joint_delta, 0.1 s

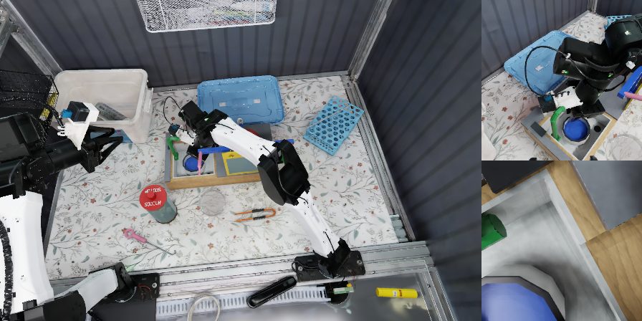R joints 41 136 120 -53 -6 -19, 405 70 63, 19 32 -93, 87 -49 1, 22. L joints 11 69 82 -57 52 37, 301 227 358, 59 -69 -43, -76 -65 -1, 30. Camera -91 -49 923, 46 -3 -89, -10 -99 -2

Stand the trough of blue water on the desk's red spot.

R500504500501499496499 L500500500500500500501
